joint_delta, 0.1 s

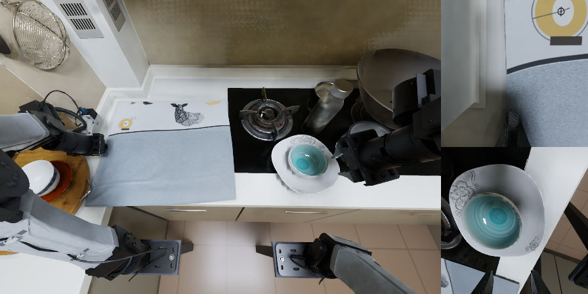R joints -16 67 61 -75 -6 60, 203 -270 163, 19 6 -98, -95 -25 -20, 36. L joints 38 106 61 -27 13 34, 323 434 17, 37 0 -93, 3 -100 1, 9. Camera 39 10 554, 48 2 -88, 1 -100 -1

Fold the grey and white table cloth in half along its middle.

L495462537427501498491
